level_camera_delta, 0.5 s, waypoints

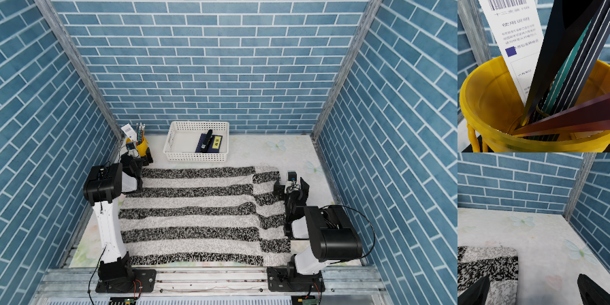R 270 763 489, 15 17 97, 98 -14 -12, 92. L -473 821 707, -18 11 98, 98 0 18, 91. Camera 871, 0 76 65, 100 0 0

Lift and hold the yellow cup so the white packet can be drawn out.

R500500500500500500500 L499500505500500500501
